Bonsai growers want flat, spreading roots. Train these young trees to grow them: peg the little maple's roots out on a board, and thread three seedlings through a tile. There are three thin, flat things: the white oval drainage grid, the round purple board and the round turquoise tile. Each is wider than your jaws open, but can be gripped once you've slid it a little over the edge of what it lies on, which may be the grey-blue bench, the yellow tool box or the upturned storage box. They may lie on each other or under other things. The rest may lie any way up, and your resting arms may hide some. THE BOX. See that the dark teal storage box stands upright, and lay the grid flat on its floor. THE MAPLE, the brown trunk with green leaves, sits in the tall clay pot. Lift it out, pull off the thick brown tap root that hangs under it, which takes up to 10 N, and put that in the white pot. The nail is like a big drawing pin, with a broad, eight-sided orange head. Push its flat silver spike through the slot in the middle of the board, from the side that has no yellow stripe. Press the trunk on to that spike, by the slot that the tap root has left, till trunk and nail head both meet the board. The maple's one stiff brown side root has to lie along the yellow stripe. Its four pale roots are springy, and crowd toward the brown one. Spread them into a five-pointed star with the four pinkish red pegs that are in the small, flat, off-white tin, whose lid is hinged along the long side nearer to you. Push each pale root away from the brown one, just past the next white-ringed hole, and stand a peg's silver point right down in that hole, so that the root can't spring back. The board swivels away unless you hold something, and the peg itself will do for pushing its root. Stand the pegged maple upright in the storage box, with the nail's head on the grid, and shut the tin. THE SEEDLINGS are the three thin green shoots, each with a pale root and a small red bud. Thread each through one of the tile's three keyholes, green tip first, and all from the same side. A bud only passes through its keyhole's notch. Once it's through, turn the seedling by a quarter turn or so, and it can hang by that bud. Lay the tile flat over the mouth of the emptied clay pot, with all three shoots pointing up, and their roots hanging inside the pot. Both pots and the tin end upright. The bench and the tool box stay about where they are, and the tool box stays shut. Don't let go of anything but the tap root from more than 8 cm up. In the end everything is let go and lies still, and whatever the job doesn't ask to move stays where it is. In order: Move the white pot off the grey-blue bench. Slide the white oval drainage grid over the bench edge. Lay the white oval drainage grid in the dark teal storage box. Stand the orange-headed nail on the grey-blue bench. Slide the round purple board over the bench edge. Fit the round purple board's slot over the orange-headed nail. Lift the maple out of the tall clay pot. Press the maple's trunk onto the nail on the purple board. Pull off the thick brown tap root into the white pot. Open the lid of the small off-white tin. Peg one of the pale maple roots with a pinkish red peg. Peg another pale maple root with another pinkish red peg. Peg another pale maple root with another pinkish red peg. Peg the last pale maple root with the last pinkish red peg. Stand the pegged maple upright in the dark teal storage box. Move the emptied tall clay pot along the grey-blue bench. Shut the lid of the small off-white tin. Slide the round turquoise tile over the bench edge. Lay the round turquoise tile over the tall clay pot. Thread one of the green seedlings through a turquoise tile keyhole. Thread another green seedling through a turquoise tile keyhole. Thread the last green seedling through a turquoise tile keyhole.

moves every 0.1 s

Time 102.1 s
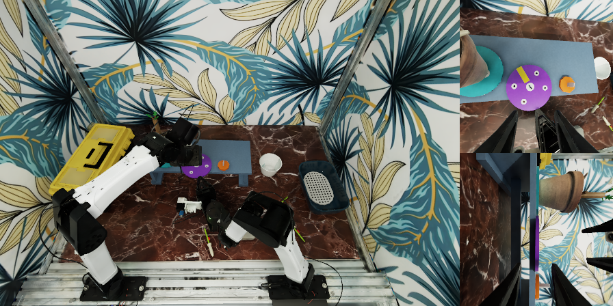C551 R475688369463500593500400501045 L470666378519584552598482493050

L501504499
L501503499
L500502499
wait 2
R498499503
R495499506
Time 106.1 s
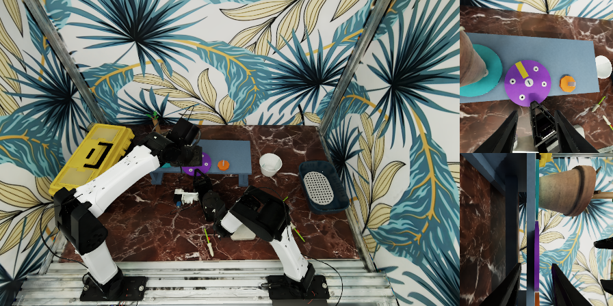C551 R471688377462500593501400500035 L470667378519584551598482493050

R500500500500500500460
R500500500500500500476
R501501500500500500495
R500500500500500500495
R500500500500500500495
R501490500
R502480499
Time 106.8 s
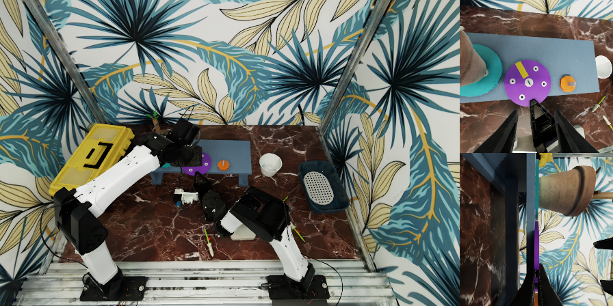C551 R471688378462500593500400500006 L470667378519584551598482493050

R501470499
R501462499
R509458499501507502495 L504502504498500502500
R516458498502514503495 L509503508497501505500
R523464498502521503495 L509502508497501504500
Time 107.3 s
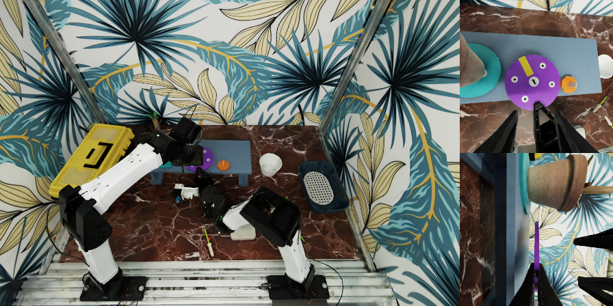C551 R474680378469502595498400502006 L471668380517586548598484493050

R527469497502525504495 L506499505499501503500
R529474496502527503495 L500497500
R531477495502528504495 L501493500
R532480496502528504495 L502492501
R530484495502526504495 L502492502
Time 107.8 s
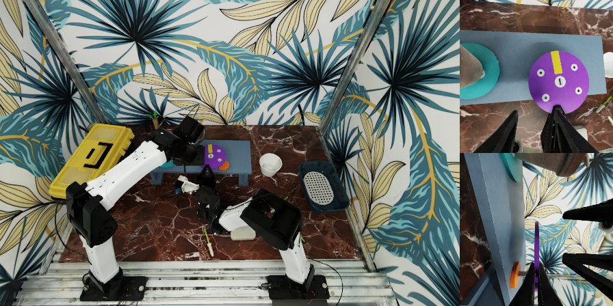C551 R484676378499501600499400501006 L471669380516587547599486493050

R524488495502522503495 L502493502
R519494494501518502495 L501496501
R514498494501514502495
R511501494501511502495
R508500495501510502495
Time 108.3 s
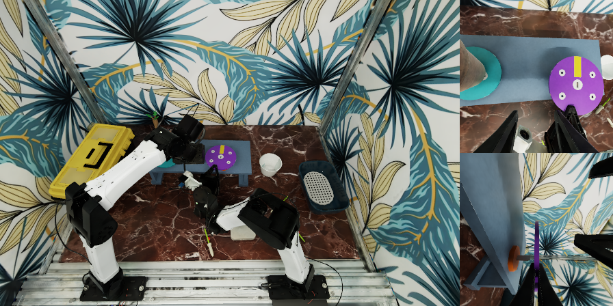C551 R491677378519501598499400501006 L471668381515586548599486493050

R507499495502509503495
R506498495502509503495
R504497495502507503495
R502495495502504503495
R500493495502502503495
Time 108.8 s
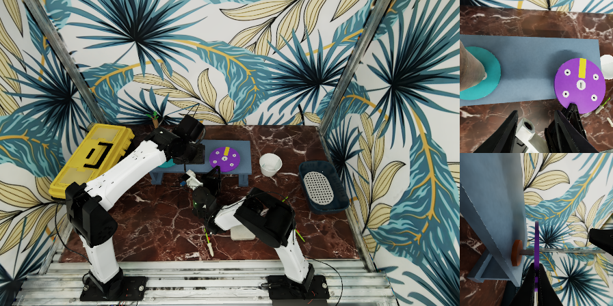C551 R493678378528501596499400501006 L472668381515586548599486493050

R498493496502501503495
R497494496
R497494496
R497495497
R498496498
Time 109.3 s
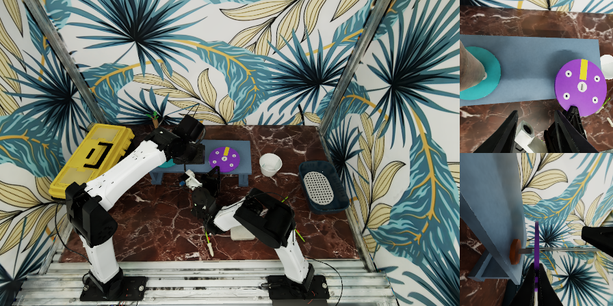C551 R493677377528500596501400500006 L472668381515586548599486493050

R500497499
hold
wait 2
R500501500
R500503499
R499504499
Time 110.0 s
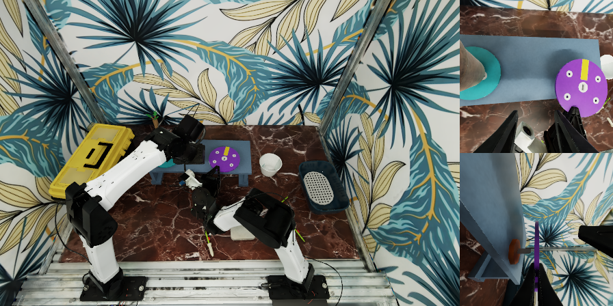C551 R493677377529500596502400499006 L472668381515586548599486493050

R499506498
R499506499
R499507499
R500507500
R500506500
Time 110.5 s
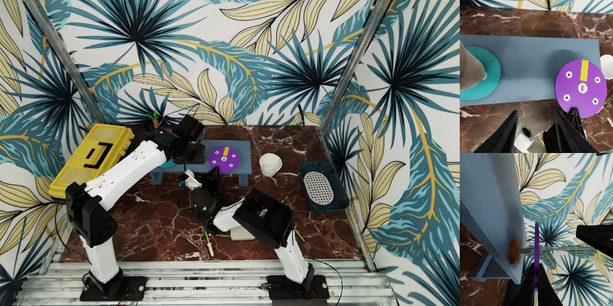C551 R492677376528500596503400499006 L472668381515586548599486493050

R500506500
R500506500
R500505500
R500504500
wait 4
R500502500
R500503500
